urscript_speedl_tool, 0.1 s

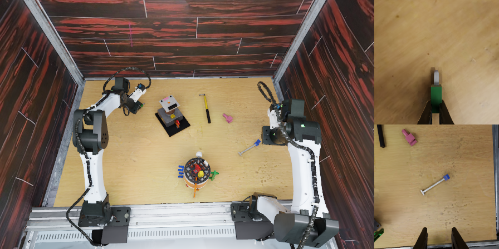R 320 707 356, 1 93 38, 100 0 -3, 27. L -246 916 638, 28 87 40, 81 1 -58, 11. Camera 936, 1 86 50, 100 -1 0

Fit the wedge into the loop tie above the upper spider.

speedl(in_tool([0.000, 0.000, 0.000, 0.00, 0.00, 0.00]), a=5) # right
rq_move(179) # right
speedl(in_tool([0.064, 0.074, -0.154, 0.01, -0.09, -0.15]), a=5) # left
rq_move(255) # left
